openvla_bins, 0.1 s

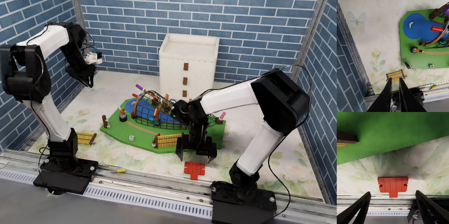R 98 172 850, 0 79 61, 99 8 -10, 91. L -325 -114 950, 12 62 77, 89 27 -36, 15. Camera 704, 0 -79 -62

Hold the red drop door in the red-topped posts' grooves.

127 130 131 128 128 128 255 128 128 128 128 128 128 42
